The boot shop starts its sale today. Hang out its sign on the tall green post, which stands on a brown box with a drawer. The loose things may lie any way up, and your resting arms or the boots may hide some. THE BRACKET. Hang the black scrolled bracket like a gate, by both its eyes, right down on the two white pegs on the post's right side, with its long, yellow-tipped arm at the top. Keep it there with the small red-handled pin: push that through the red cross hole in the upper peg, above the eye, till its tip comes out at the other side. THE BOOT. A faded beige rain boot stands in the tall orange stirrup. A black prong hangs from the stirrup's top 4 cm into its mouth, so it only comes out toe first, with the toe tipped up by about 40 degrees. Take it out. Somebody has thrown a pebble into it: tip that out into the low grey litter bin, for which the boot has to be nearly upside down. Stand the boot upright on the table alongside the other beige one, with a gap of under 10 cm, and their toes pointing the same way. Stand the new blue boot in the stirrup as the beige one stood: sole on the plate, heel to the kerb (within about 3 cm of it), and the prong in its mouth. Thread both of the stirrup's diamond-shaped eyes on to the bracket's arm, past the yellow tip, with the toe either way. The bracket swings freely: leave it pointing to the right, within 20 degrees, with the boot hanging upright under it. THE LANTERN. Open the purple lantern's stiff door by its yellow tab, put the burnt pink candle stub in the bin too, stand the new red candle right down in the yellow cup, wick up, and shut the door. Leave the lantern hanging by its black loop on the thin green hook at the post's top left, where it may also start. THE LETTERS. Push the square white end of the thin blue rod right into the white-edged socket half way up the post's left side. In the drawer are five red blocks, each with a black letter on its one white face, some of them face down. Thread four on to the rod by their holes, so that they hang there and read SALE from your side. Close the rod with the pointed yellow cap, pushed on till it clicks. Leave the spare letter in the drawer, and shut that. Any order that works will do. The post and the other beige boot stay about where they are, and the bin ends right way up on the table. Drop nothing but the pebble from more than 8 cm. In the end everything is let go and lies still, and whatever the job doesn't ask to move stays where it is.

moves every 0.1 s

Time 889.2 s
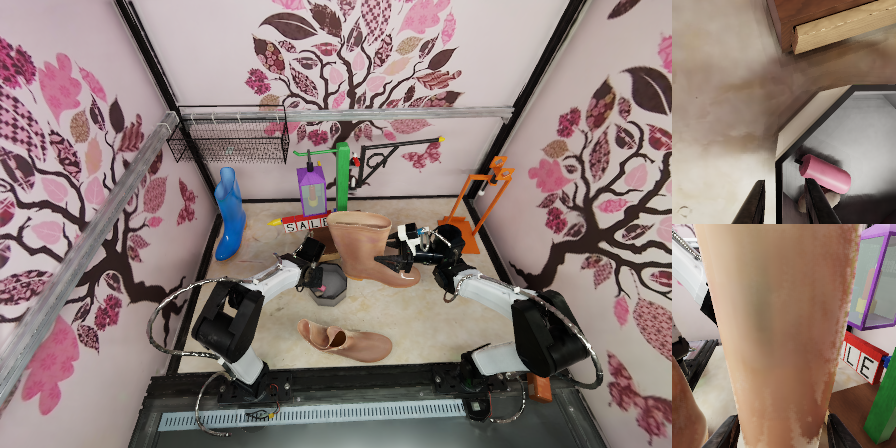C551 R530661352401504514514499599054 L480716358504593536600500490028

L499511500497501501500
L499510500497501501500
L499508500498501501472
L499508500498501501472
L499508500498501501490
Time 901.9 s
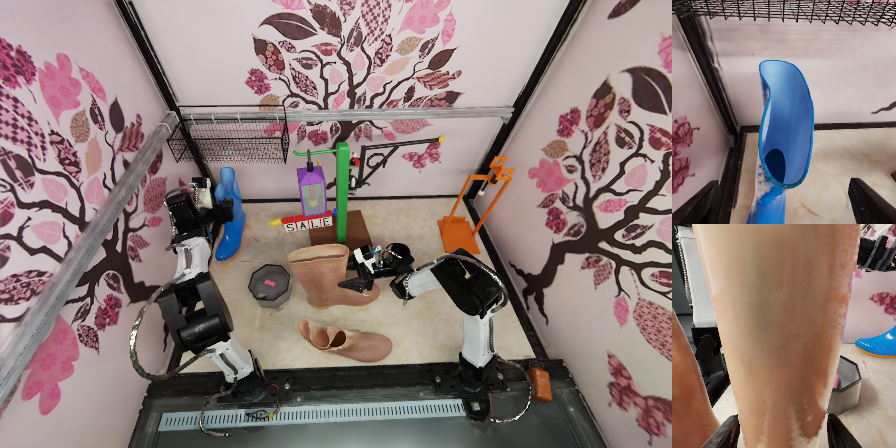C551 R503683343402497482482506598054 L405662403501533594600499499087

R500514500
R500518500
R499522500497499498490
R499522500497499497490
R499523500497499498490
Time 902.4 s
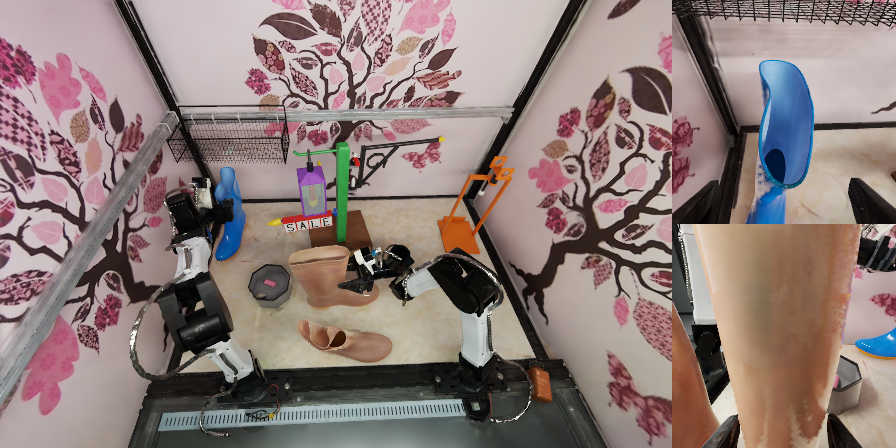C551 R503684342402497481481505598054 L405662403501533594600499499087

R500522501497499498490
R499521501497499498490
R499521500497499498490
R499520500
R500522501
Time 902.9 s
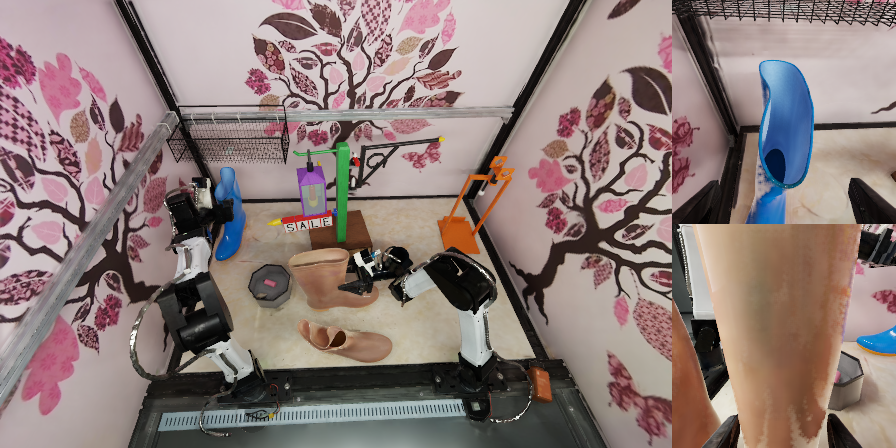C551 R503687342402497481480505598054 L405662403501533594600499499087

R500523501497500498490
R499520500497500498490
R499519500
R500520500
R500522501497500498490
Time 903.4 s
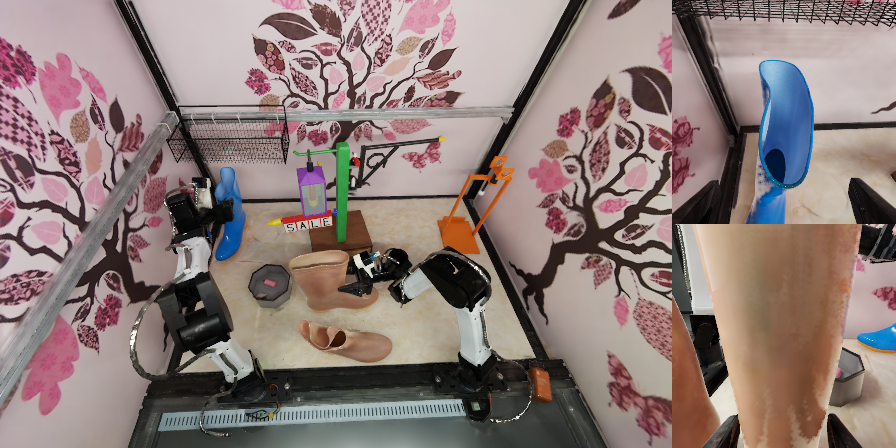C551 R503690342402497481480505598054 L405662403501533594600499499087

R500522501497500498490
R500520500497500498490
R500518500497500498490
R500517500496500498490
R500517501496500497490
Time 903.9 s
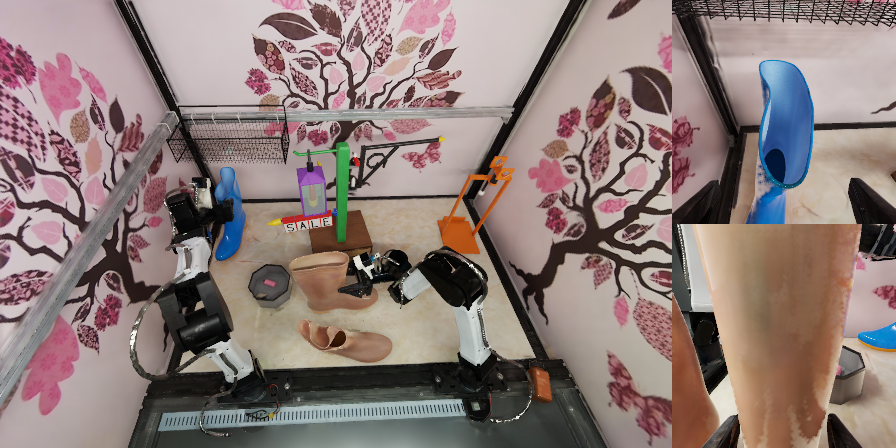C551 R503691342402497480480505598054 L405662403501533594600499499087

R500517501496500497490
R499517501496500497490
R499517500496500497490
R499516501495500497490
R500500500500500500490
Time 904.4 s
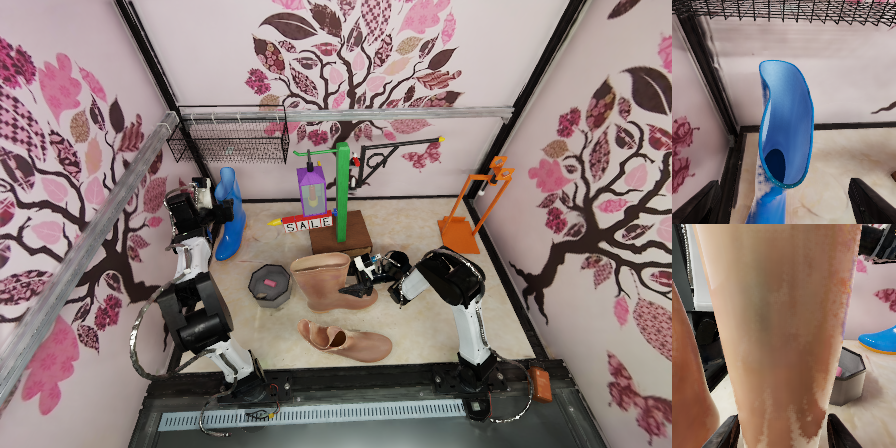C551 R503691342402496480479503598054 L405662403501533594600499499087

R500500500
hold
hold
R500501500500500500535
R500501500500500500535
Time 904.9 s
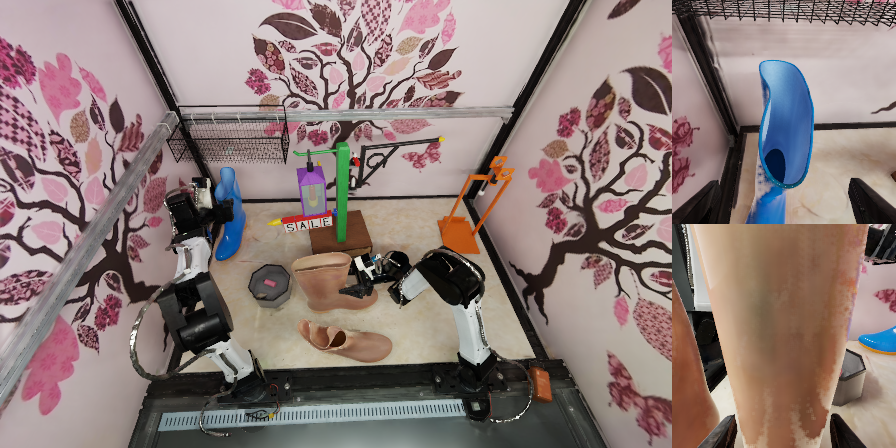C551 R503691342402495480479502598072 L405662403501533594600499499087

R500501500500500500530
hold
hold
hold
hold
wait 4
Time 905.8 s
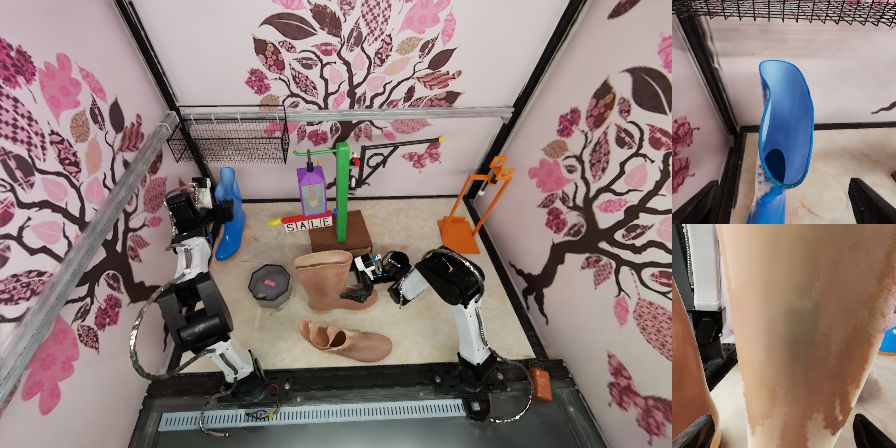C551 R503692342402495480479502598088 L405662403501533594600499499087

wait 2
L499498503502500503500
L498496507504500505500
L497498514506500508500
L496499519507499510500
L497502522506499509500
L499502524505499508500
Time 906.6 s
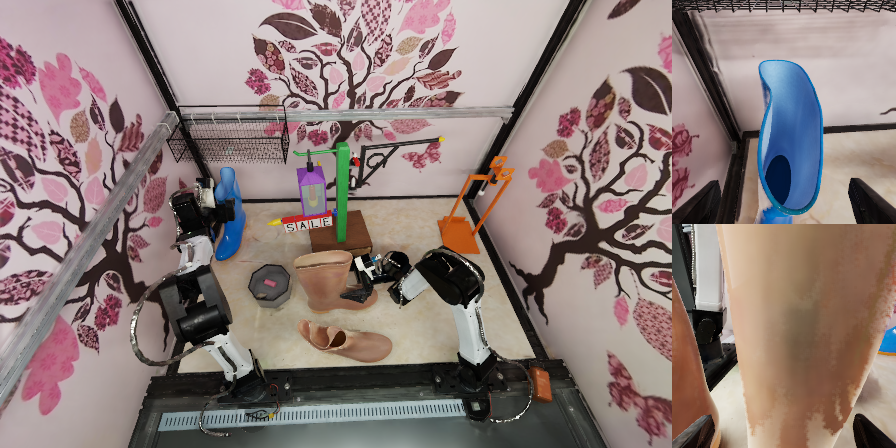C551 R503692342402495480479502598088 L405665408500531595600503498087

L499500523504499506500
L498499522503499505500
L498498518503499504500
L498498516503499503500
L499498511502499503500
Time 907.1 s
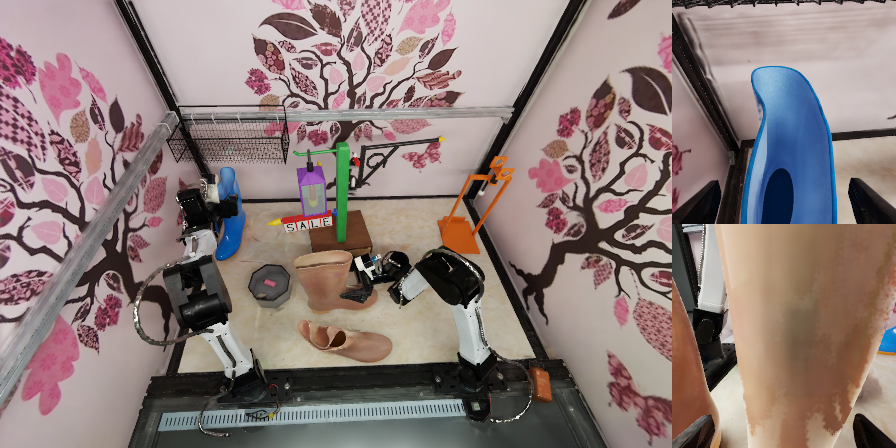C551 R503692342402495480479502598088 L405667416501530595600505497087

L500497509502499503500
L500496505502499503500
L499496504502499503500
L499497503502499503460
L498497502502499503460
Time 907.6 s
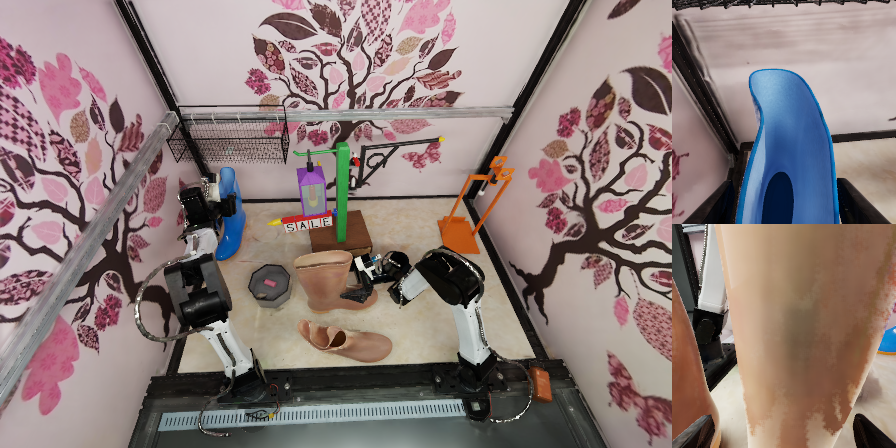C551 R503692342402495480479502598088 L405667417501529596600506497060

L499497502502499503460
L499497502502499502460
L498497502502499502460
L498497502502499502460
L499496501
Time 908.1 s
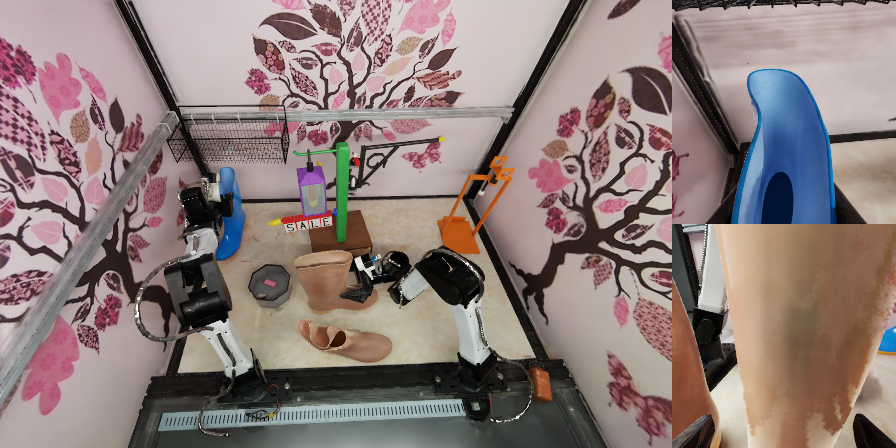C551 R503692342402495480479502598088 L405667417501529596600506497050

L499494501500499502490
L498491500
L498488500
L497484500
L497480499502499502490
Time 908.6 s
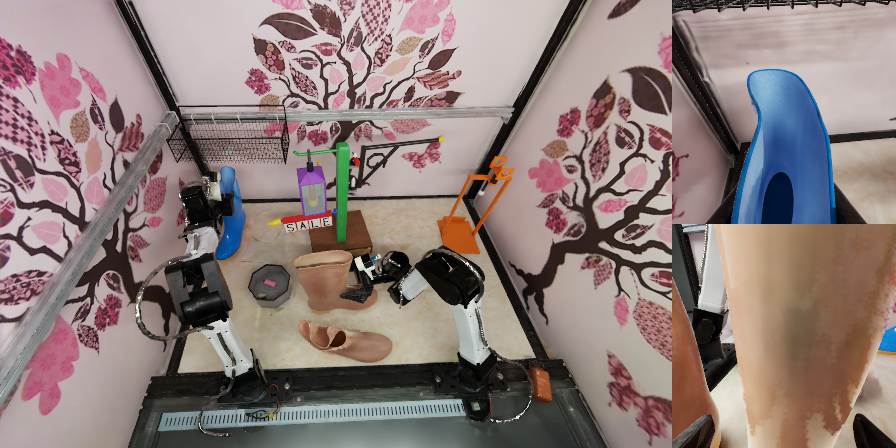C551 R503692342402495480479502598088 L405667418500530595600506498050

L497481498503499502490
L497482498503500502490
L498482498503500502490
L497481498503500502490
L497482498503500502490
L498482498503500502490
L499482498503500502490
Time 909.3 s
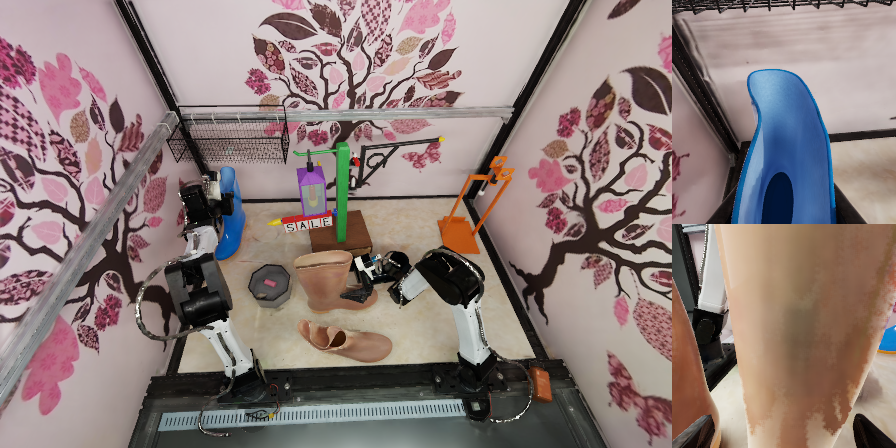C551 R503692342402496480479502598088 L405667418500531595600507498050

L500482499504500501490
L500483499504500501490
L501484499504500501490
L501484499504500501490
L501484499504500501490
L501484499504500501490
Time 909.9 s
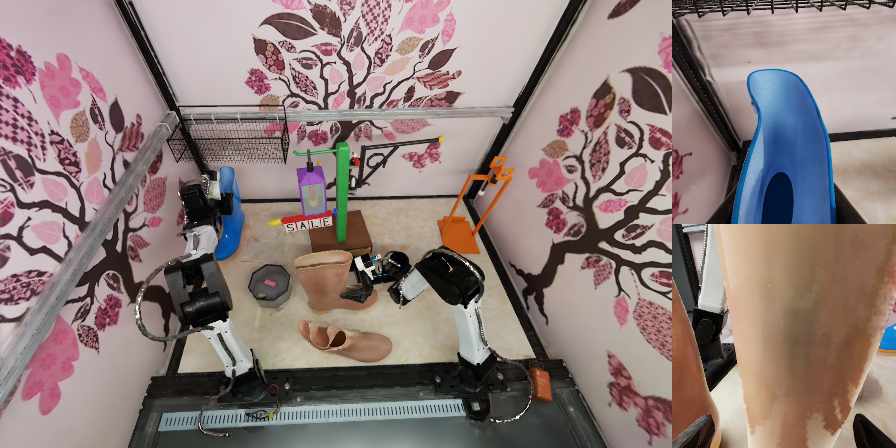C551 R503692342402496480479502598088 L405666418499532595600507498050

L501486500504500501490
L501489500503501501490
L500493501
L500497501
hold
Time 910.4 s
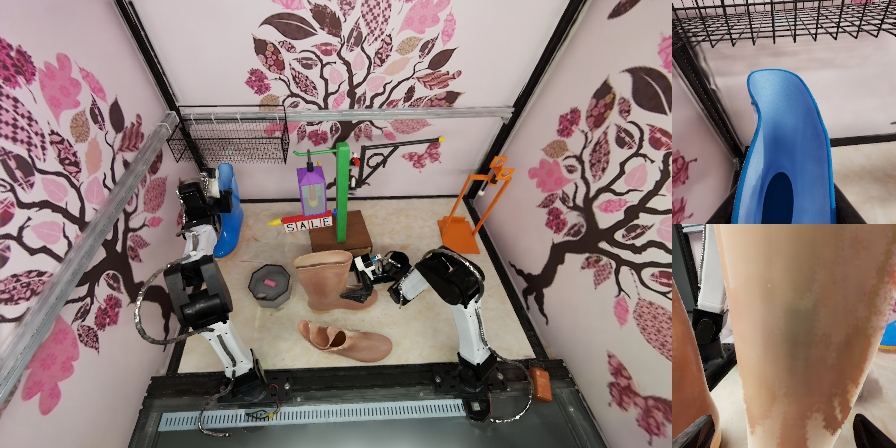C551 R503692342402496480479502598088 L405663417499529596600508499050

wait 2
L502499497
L503499492501502500490
L503500478
L504503465
L503506451498501500490
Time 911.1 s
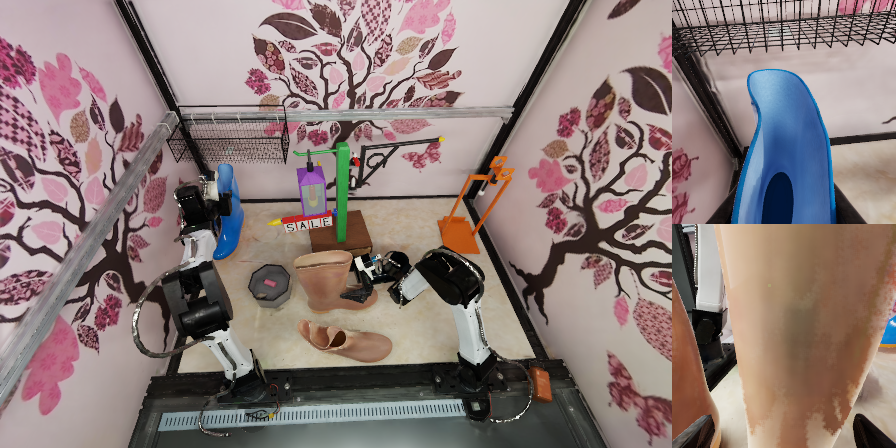C551 R503692342402496480479502598088 L407660411500527596600508497050

L502506445496500499490
L504501445496498499490
L507497446495497498490
L510493451494495496490
L511493456492493495490
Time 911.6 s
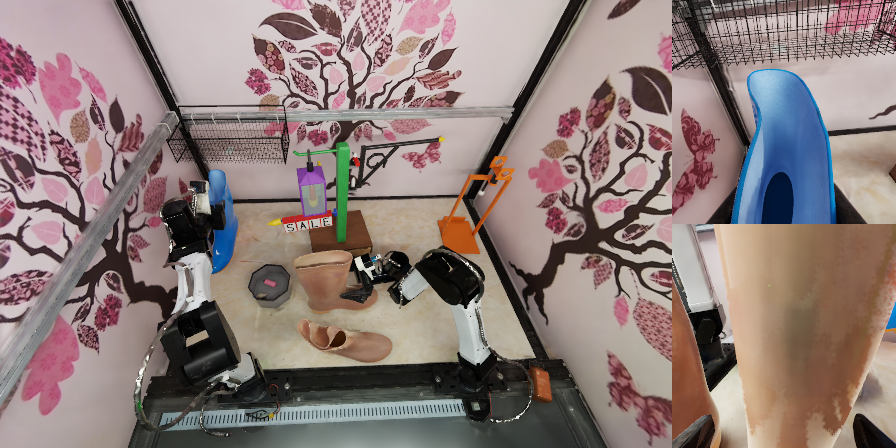C551 R503692342402496480479502598088 L410648390497523597600510501050

L510491463492491494490
L509492469491488493490
L509490477490486493490
L510483483490486493490
L510474487492485495490
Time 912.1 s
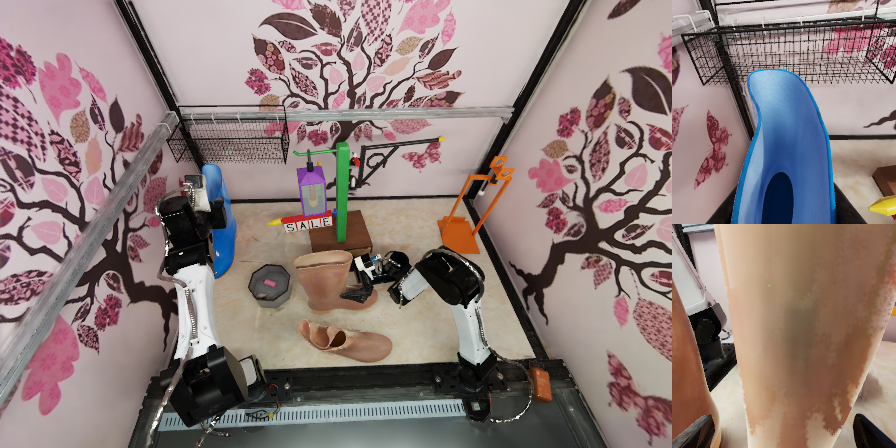C551 R503692342402496480479502598088 L417633379488523596599508511050

L508471487493482496490
L507474487491479497490
L506479487489477498490
L506486482486472499490
L506495481482468501490
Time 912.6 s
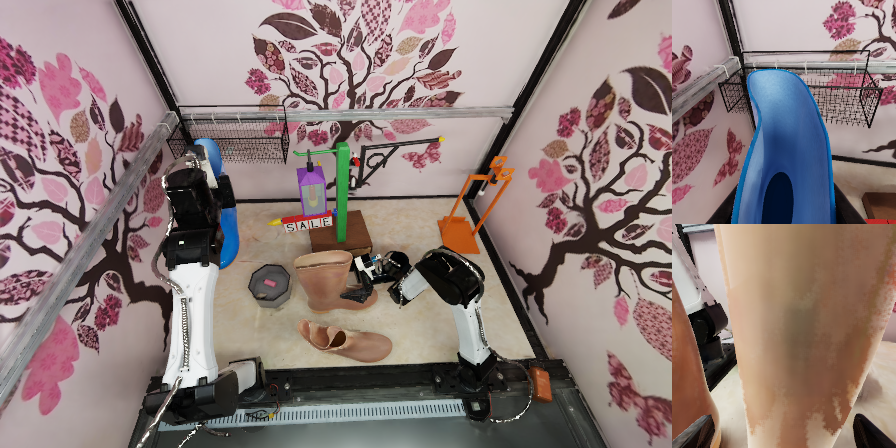C551 R503692342402496480479502598088 L428607372472519594596507527050

L512511478479467501490
L517523474478467502490
L525531475481472500490
L532532479486477500490
L532524489493483500490
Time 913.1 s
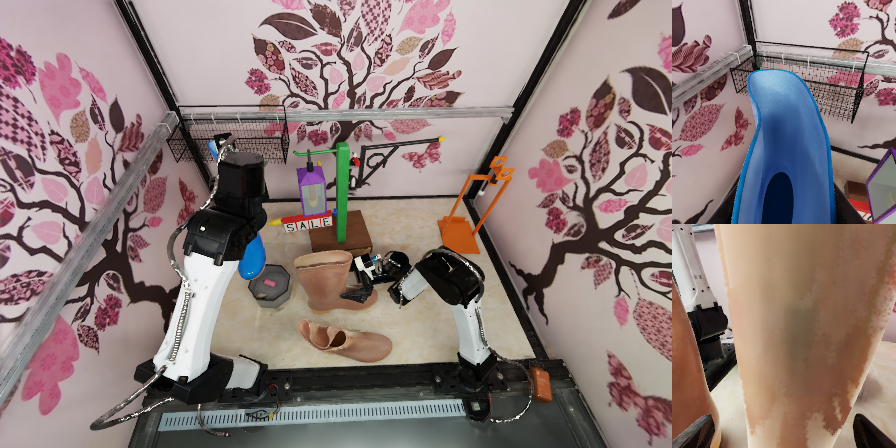C551 R503692342402496480479502598088 L446602364459527587591503542050

L532516498498488500490
L521514504498491502490
L514514506497493504490
R503498499499499499500 L503518506494492507490
R505497499 L499519507493492508490
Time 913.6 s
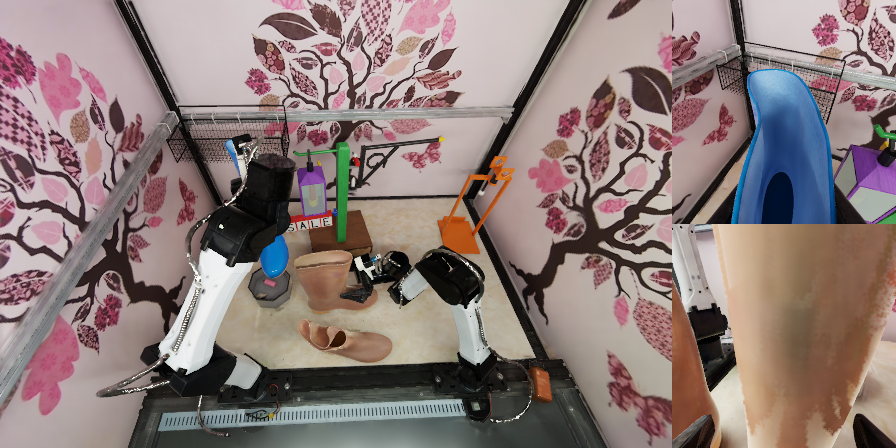C551 R503692342402496480479503598088 L456599362460525588591496542050

R513492499499498499500 L498520508492492508490
R520487498499497499500 L498521509492493508490
R531480502498499499500 L499522509492493508490
R538473504498500499500 L499523509491493508490
R540465507495506498500 L499522508492494507490
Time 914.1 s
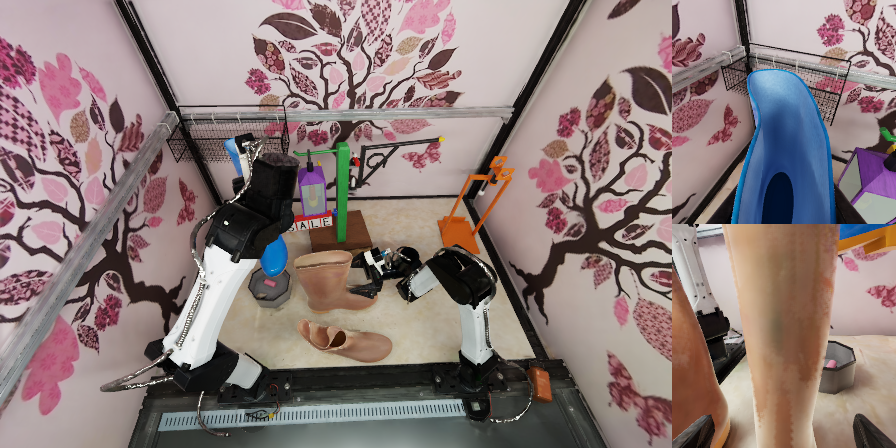C551 R512688345402497482482507598088 L456601364457525587589499545050

R540462508492511497500 L499518504493496506490
R532454507491516496500 L497511499495497504490
R525451508490520496500 L496504497498498502490
R510450509491524496500 L497501498
R500453510492527496500
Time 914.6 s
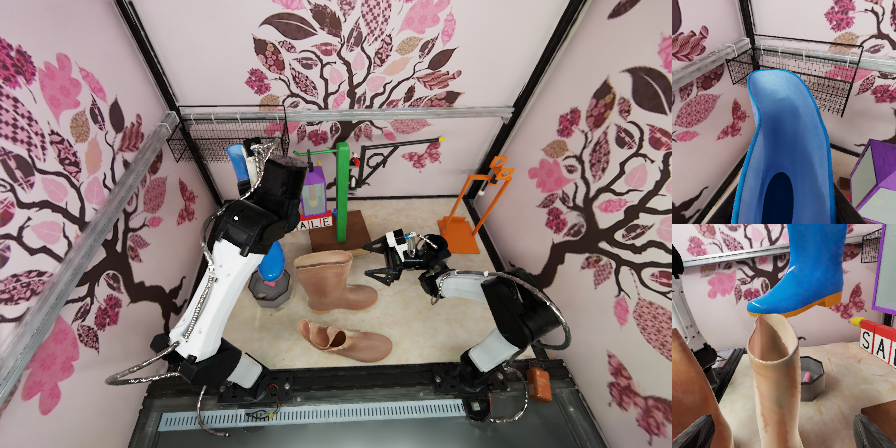C551 R523665348400497504504512599088 L456605364453527584588504548050

R486459510494528496500
R475459510497529496500
R468458512501531497500
R466459513503533498500
R464463513503535498500
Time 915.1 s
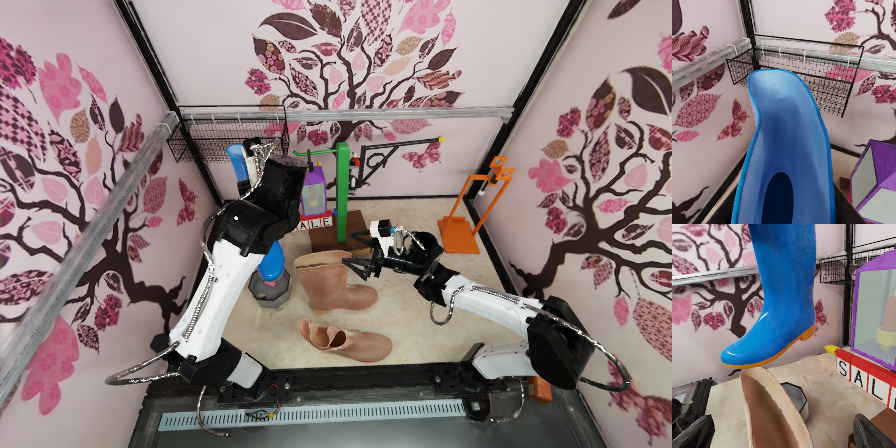C551 R507648346405499532531512594088 L456605364453527584588504548050

R464465513504537499500
R462469513504538498500
R461477515504539497500
R460485516503540496500
R460488515504541496500
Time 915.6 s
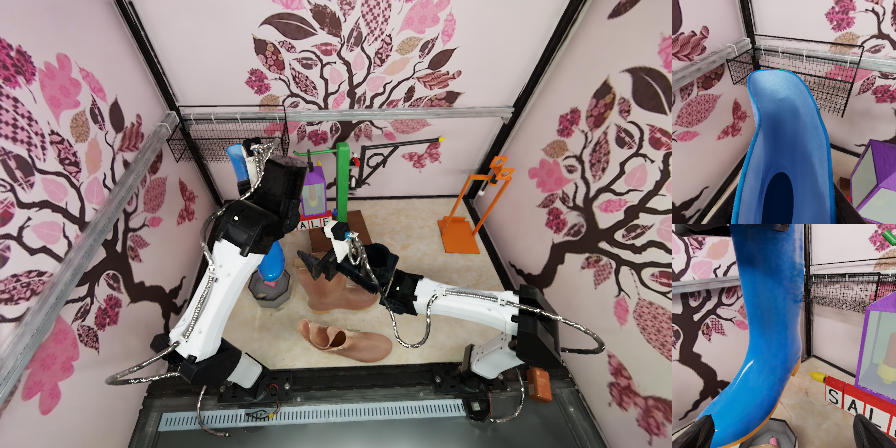C551 R483638344423500563563507577088 L456605364453527584588504548050

R459492515504540495500
R458495515505539494500
R462501517504535494500
R465506518504531493500
R475510518503524494500
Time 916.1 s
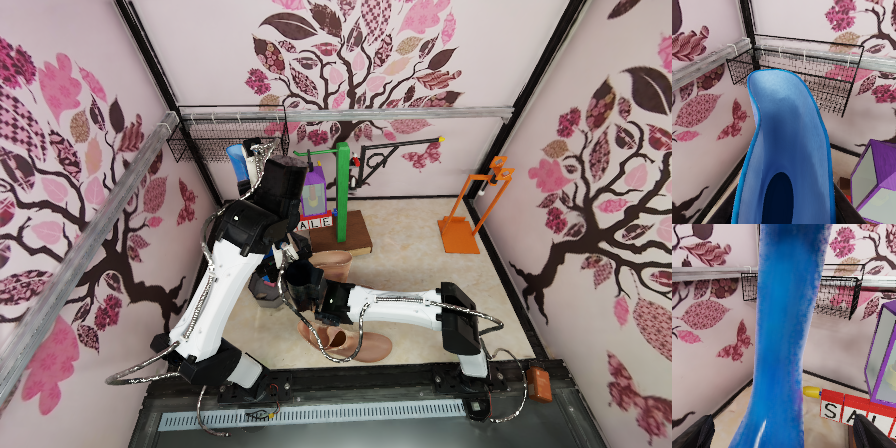C551 R459641348452500588588498548088 L456605364453527584588504548050

R480510517502517495500
R490507512502511497500
R493501508502506499500
R498496504501503500500
R500493502
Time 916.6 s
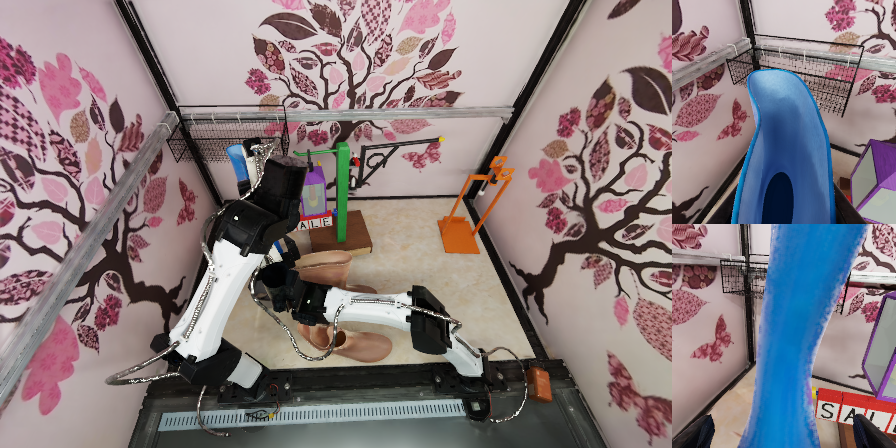C551 R454645352463501593593494537088 L456605364453527584588504548050

R501492501
R501493500
R500493500
R500493500
R500494500
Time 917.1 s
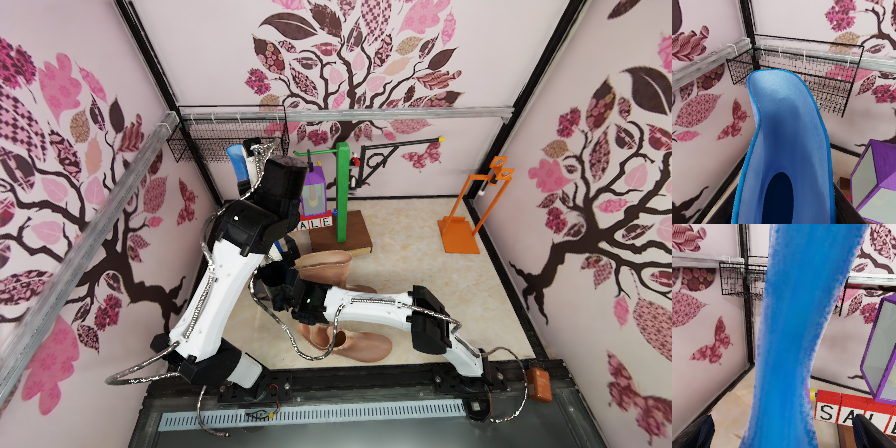C551 R454644352463500593593494537088 L456605364453527584588504548050

R500497500
hold
hold
hold
hold
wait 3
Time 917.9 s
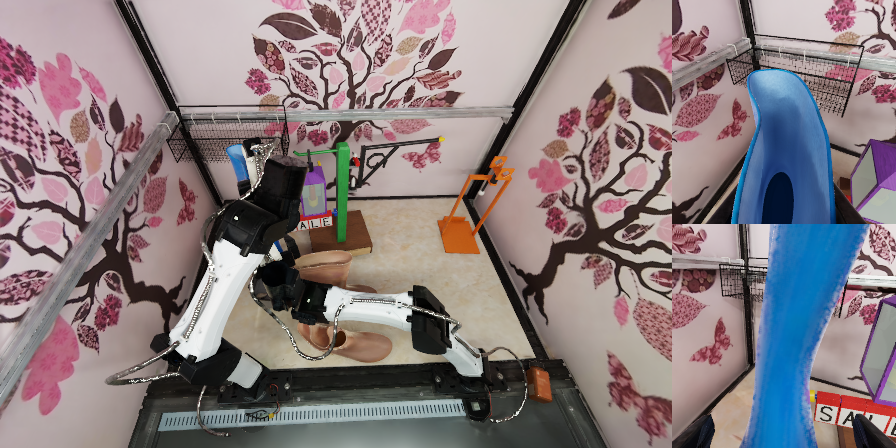C551 R454644352463500593593494537088 L456605364453527584588504548050

hold
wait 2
R498498502501499500500
R496496504502498500500
R494493509503497500500
R492493514503496500500
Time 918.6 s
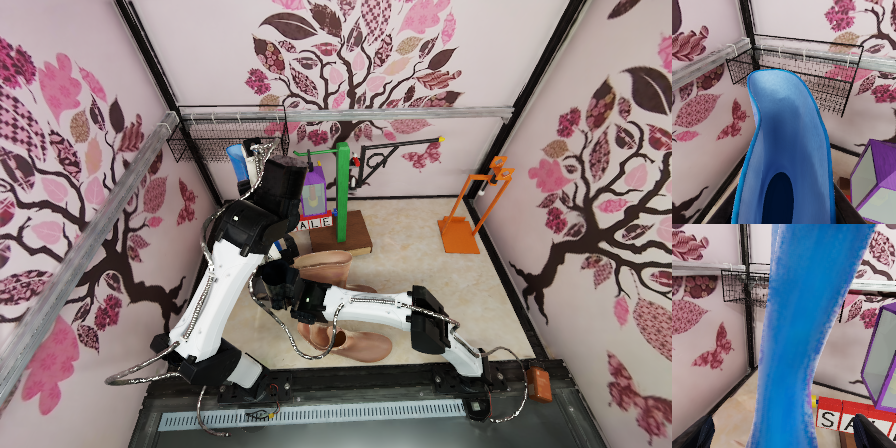C551 R453642353463498593593495537088 L456605364453528584588504548050

R491495521502497499500
R491498524501497499500
R491502521
R491506517500498497500
R492507511500498497500
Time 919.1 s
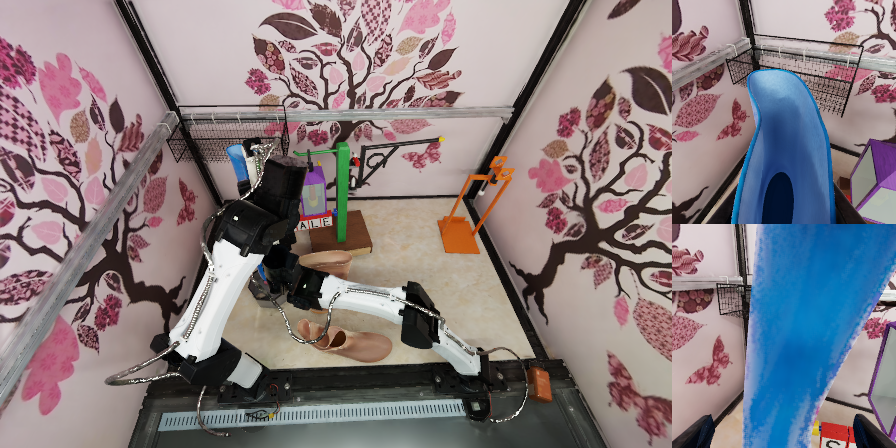C551 R451638361463494593593498537088 L456605364453528584588504548050

R493507507500498497500
R495507504499498496500
R497506503499499497500
R498506503499499497460
R498507503499499497460
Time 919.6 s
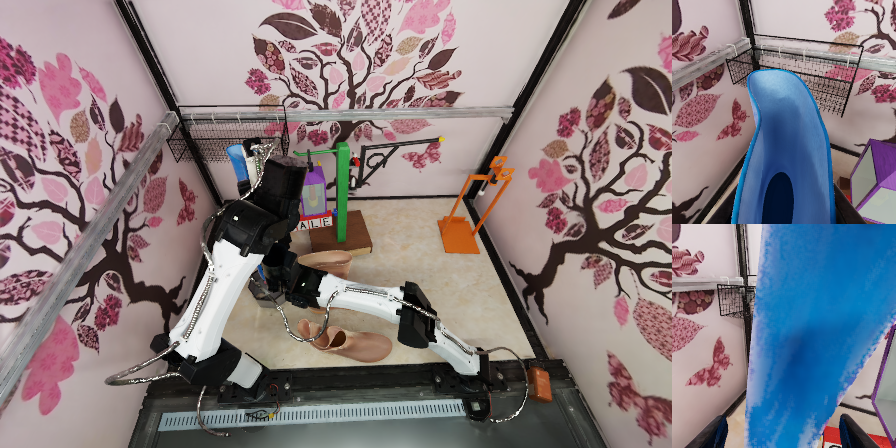C551 R451638362463494593593498537061 L456605364453527584588505548050

R497508503499499497460
R497508502499498497460
R497507502499498497460
R497508502499498497460
R497508502499498497490
R497507502499498497490
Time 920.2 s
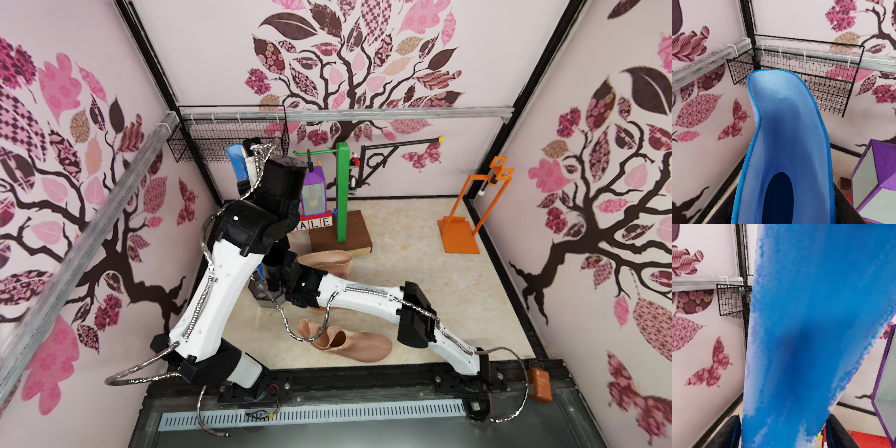C551 R451638362463494593593497537052 L455605364453527584588505548050

R497507501499499497490
R498507501499499497490
R498506501
R498506501
R498505501
R498505501
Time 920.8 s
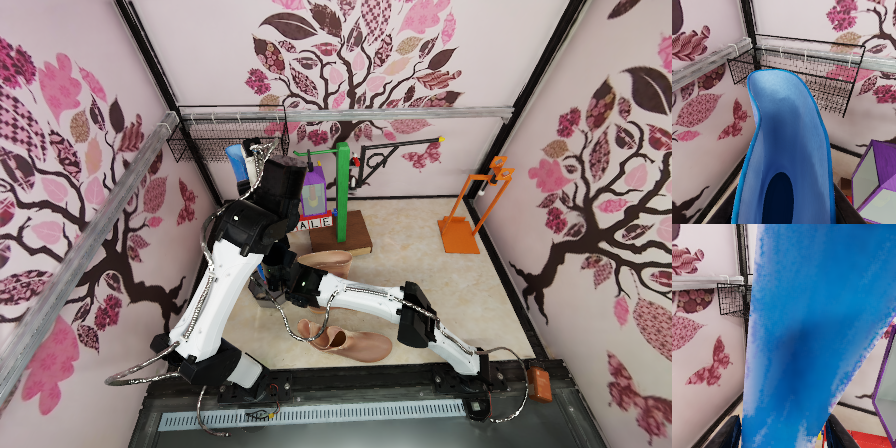C551 R450638362462495593593497537052 L455605364452527584587504548050

R498505501 L501500500500501500539
R498505501 L501500500500501500539
R499504501 L501500500500501500533
R505481496503502507490 L500507501497500502500
R510454492506503515490 L502511504495500503500
